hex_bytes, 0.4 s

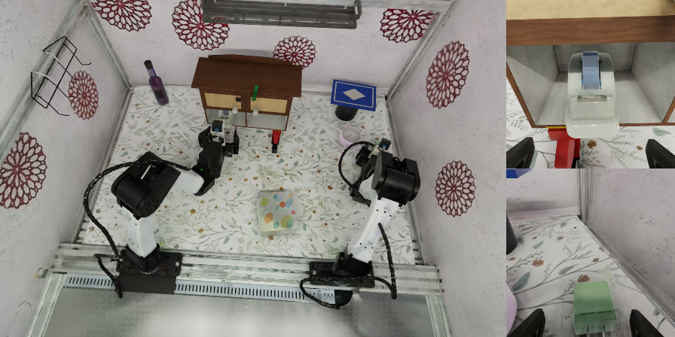R 488 908 559, 46 20 87, 88 0 -47, 69. L -101 820 576, 11 18 98, 99 4 -12, 91. Camera 935, 1 89 46, 100 -1 0

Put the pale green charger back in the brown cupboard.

7FC81282A7FF80E7FE4297FE7F880F8097FD805052
